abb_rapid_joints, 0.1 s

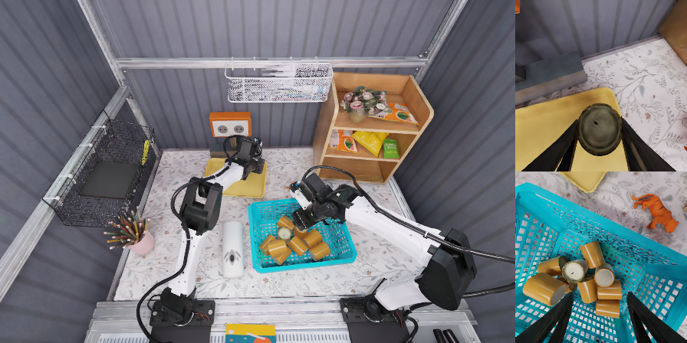R joints 39 85 67 -52 3 9, 263 -99 143, 31 19 -93, 50 -87 -2, 72. L joints -22 136 107 -14 1 -2, 584 63 75, 68 -28 -68, -36 -93 2, 52. Camera -123 60 873, 63 0 -77, -2 -100 -1
T_ROB_R: MoveAbsJ [38.7,84.8,67.4,-52.1,2.8,9.4], vmax, fine, tool0;
T_ROB_R: g_MoveTo 71.6;
T_ROB_L: MoveAbsJ [-22.5,136.5,107.4,-14.4,0.7,-2.0], vmax, fine, tool0;
T_ROB_L: g_MoveTo 51.5;

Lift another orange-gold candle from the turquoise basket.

T_ROB_R: MoveAbsJ [38.9,85.5,66.6,-53.5,3.7,9.4], vmax, fine, tool0;
T_ROB_R: g_MoveTo 71.7;
T_ROB_L: MoveAbsJ [-22.5,136.4,107.5,-13.0,-0.5,-2.3], vmax, fine, tool0;
T_ROB_L: g_MoveTo 10.4;
